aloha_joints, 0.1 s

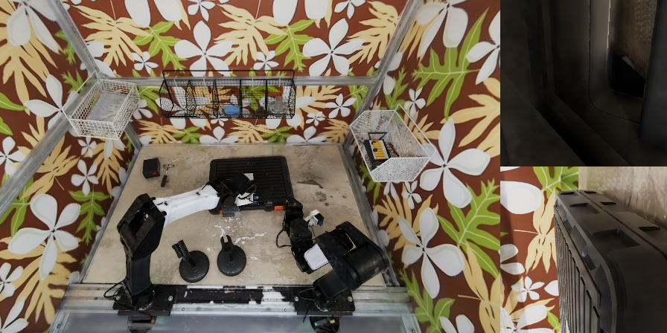R joints 26 90 5 71 22 96, 319 -213 95, 97 7 -24, -24 -1 -97, 85. L joints -47 114 84 -40 -21 43, 354 23 80, 47 2 -88, -88 -6 -47, 90. Camera -101 -70 889, 62 2 -79, 1 -100 -2
[-0.813, 1.992, 1.464, -0.701, -0.371, 0.742, 1.00, 0.458, 1.576, 0.094, 1.243, 0.376, 1.679, 0.94]

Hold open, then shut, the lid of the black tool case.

[-0.804, 1.988, 1.510, -0.667, -0.408, 0.755, 1.00, 0.458, 1.576, 0.094, 1.243, 0.376, 1.679, 0.95]
